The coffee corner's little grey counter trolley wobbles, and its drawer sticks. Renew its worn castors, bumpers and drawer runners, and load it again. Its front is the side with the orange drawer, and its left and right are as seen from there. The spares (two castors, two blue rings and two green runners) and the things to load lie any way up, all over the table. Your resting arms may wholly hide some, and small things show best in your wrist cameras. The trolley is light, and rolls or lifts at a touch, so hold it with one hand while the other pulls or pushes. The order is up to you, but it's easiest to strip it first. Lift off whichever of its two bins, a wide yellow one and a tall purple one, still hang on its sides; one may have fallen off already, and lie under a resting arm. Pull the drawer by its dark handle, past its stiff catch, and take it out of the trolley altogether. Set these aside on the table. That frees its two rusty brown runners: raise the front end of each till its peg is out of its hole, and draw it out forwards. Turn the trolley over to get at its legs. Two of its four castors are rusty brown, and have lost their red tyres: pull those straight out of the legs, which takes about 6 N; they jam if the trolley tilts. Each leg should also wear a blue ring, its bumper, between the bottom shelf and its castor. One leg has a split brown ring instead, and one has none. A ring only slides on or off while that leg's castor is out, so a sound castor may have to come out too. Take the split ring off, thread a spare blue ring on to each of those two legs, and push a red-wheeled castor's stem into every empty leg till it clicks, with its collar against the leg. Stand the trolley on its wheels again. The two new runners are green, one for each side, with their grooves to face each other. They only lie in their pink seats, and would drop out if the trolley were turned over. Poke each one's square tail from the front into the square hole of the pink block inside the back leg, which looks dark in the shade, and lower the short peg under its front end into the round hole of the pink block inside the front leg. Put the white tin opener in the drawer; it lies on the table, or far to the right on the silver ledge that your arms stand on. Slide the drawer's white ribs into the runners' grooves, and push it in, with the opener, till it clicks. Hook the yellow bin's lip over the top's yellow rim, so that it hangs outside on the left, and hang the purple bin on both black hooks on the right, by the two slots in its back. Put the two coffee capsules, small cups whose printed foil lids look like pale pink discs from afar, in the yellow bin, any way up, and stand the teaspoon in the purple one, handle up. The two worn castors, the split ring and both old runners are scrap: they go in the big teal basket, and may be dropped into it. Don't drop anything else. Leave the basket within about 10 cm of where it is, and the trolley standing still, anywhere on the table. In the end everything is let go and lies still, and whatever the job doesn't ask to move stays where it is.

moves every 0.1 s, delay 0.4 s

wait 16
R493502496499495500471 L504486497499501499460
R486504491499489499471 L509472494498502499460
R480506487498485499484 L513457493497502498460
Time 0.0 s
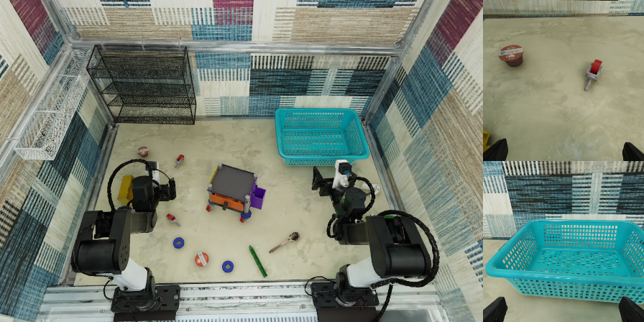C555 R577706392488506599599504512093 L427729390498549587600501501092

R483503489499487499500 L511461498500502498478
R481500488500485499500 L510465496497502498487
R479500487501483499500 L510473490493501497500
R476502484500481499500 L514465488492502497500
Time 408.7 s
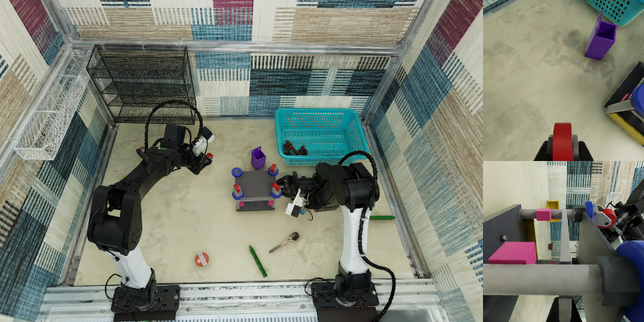C555 R526724381400500495500400501005 L475709398557568546569491428021

L529478491517506484490
L522478495514504488490
L518480497514503488490
L515482498514503489490
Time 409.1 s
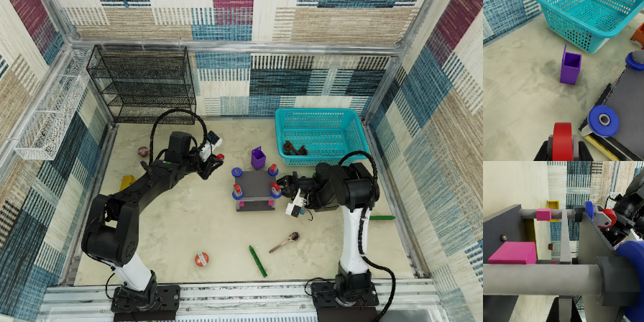C555 R526724381400500495500400501005 L485705395568553550563491423021

L515487496513503490490
L514488495511503491490
L513488497510503491490
L511491497509502492490
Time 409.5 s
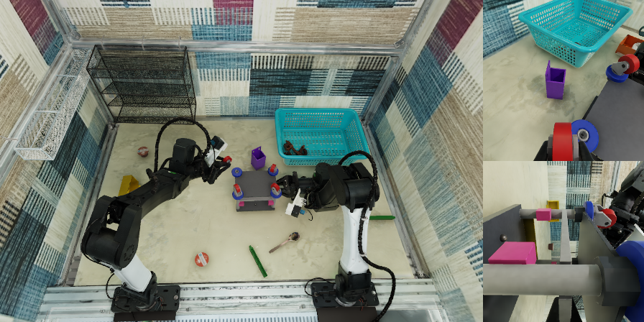C555 R526724381400500495500400501005 L490704393574543551559493420021

L511494496509502492490
L511497495508503493490
L509498497506502494490
L506498499505501495490
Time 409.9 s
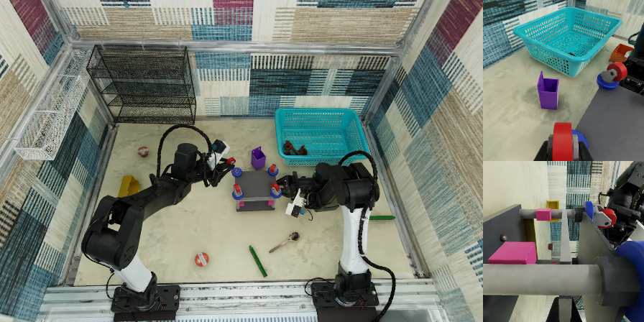C555 R526724381400500495500400501005 L494703391578536552557495418021

L505500500503501496490
L503502499502501496490
L503504499502501497490
L503504499502501497490
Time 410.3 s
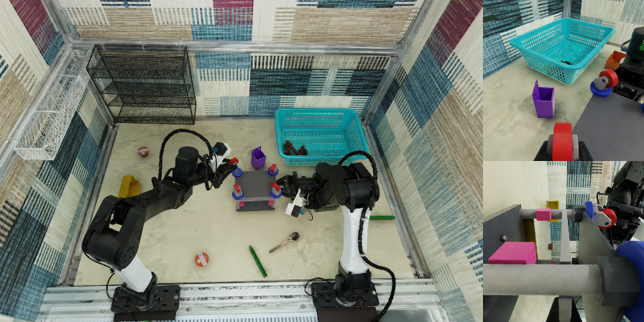C555 R526724381400500495500400501005 L496702390580531552555498417021

L502503500
L502498500
L502495501503500498490
L501495501
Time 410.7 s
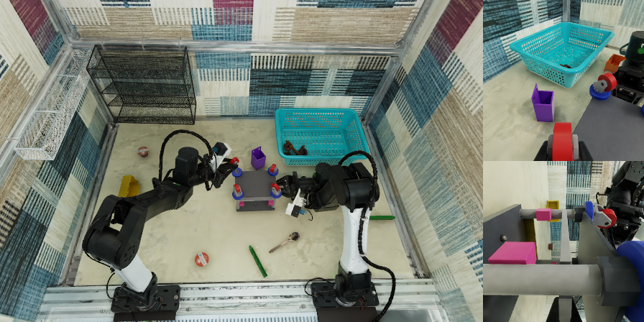C555 R526724381400500495500400501005 L496703390580530552555497416021

hold
hold
L499502500
L499502500
